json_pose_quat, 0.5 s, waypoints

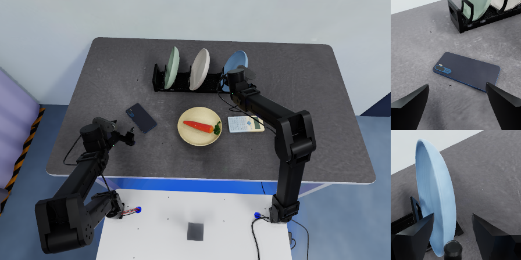R 542 -181 126, 82 -22 -53, -41 -87 -26, 50. L 318 308 94, 83 -23 -50, -32 -94 -11, 75. Camera -99 11 882, 46 0 -89, 3 -100 1
{"right": {"position": [0.542, -0.181, 0.126], "rotation": [0.013, -0.839, 0.250, -0.483], "gripper": 0.050}, "left": {"position": [0.318, 0.308, 0.094], "rotation": [0.034, 0.850, -0.169, 0.498], "gripper": 0.075}}

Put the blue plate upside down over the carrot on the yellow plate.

{"right": {"position": [0.564, -0.185, 0.114], "rotation": [0.020, -0.839, 0.244, -0.485], "gripper": 0.047}, "left": {"rotation": [0.035, 0.849, -0.171, 0.499], "gripper": 0.074}}
